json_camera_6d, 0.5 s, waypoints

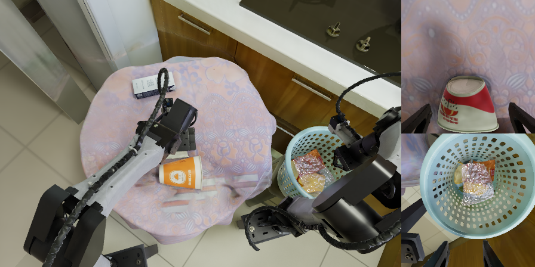R 406 79 749, -1 35 94, 94 -32 13, 40. L -85 18 790, -4 0 100, 100 -7 4, 93. Camera 806, 0 -34 -94
{"right": {"position": [0.406, 0.079, 0.749], "rotation": [-0.349, -0.879, 0.325, 0.937, -0.323, 0.134], "gripper": 0.040}, "left": {"position": [-0.085, 0.018, 0.790], "rotation": [-0.069, -0.998, 0.000, 0.997, -0.069, 0.042], "gripper": 0.093}}

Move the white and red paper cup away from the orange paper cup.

{"right": {"position": [0.406, 0.079, 0.749], "rotation": [-0.350, -0.878, 0.326, 0.937, -0.325, 0.131], "gripper": 0.040}, "left": {"position": [-0.090, 0.022, 0.821], "rotation": [-0.061, -0.998, 0.006, 0.998, -0.061, 0.029], "gripper": 0.088}}
